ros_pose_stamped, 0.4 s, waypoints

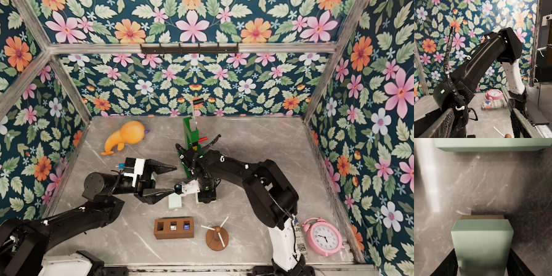R 282 -52 43, 5 2 -100, 99 10 5, 52. L 196 43 316, -3 -98 21, -100 1 -7, 66. Camera -125 -60 885, 64 0 -77, -1 -100 -1
right_pose: {position: {x: 0.2816, y: -0.0518, z: 0.0429}, orientation: {x: 0.672, y: 0.741, z: 0.022, w: 0.011}}
right_gripper: {position: 0.0519}
left_pose: {position: {x: 0.1962, y: 0.0426, z: 0.3159}, orientation: {x: 0.424, y: -0.466, z: 0.560, w: 0.537}}
left_gripper: {position: 0.0663}

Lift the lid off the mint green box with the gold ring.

right_pose: {position: {x: 0.2762, y: -0.0660, z: 0.0309}, orientation: {x: 0.668, y: 0.744, z: -0.007, w: 0.023}}
right_gripper: {position: 0.0495}
left_pose: {position: {x: 0.1963, y: 0.0425, z: 0.3161}, orientation: {x: 0.424, y: -0.466, z: 0.561, w: 0.537}}
left_gripper: {position: 0.0661}
